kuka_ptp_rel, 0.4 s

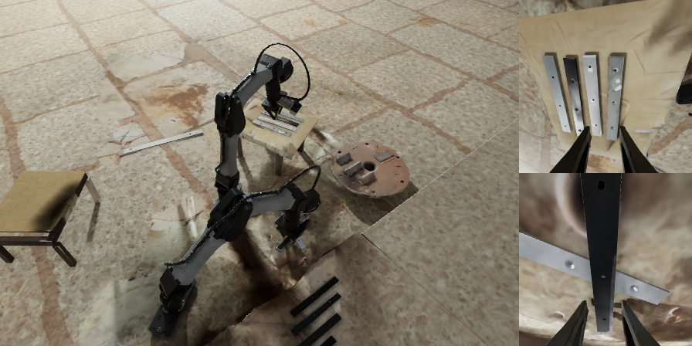R joints 51 139 116 -68 0 -16, 293 129 17, -2 -1 -100, 92 -40 -1, 41. L joints 69 98 112 -94 1 83, 118 530 264, 8 15 -98, -22 -96 -17, 35. Camera 408 -583 1112, -21 66 -72, 95 31 0

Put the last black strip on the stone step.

R: PTP_REL {A1 -0.03, A2 0.02, A3 0.00, A4 0.14, A5 -0.11, A6 -0.04}
R: GRIP(41.8)
L: PTP_REL {A1 -0.05, A2 -0.19, A3 -0.11, A4 0.18, A5 -0.38, A6 -0.37}
L: GRIP(34.5)
